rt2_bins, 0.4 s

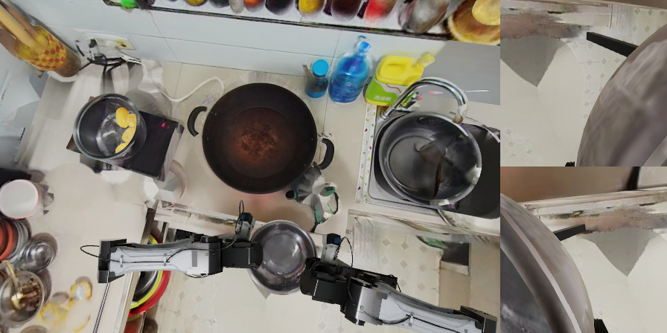R 39 -86 127, 19 37 -91, -7 -92 -39, 10. L 32 91 120, 2 -36 -93, 7 -93 36, 8. Camera 131 29 1042, 17 13 -98, 20 -97 -10

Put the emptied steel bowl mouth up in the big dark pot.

0 128 128 127 125 129 130 255 128 128 128 127 127 127 137
